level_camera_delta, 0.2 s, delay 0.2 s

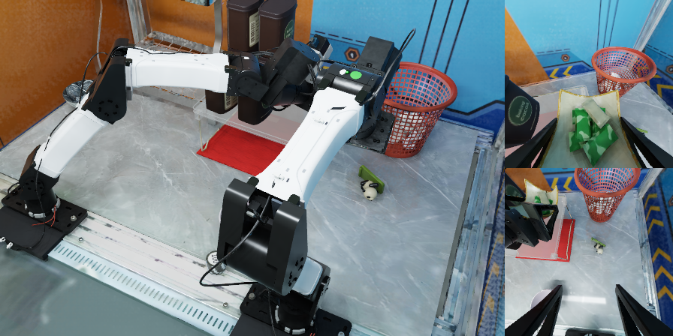R 193 550 675, 21 79 57, 91 4 -40, 72. L 152 588 886, 61 43 67, 73 1 -68, 82. Camera 807, 0 68 73, 100 0 0

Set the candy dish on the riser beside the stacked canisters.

R512487501503505493501 L502509552500470493459
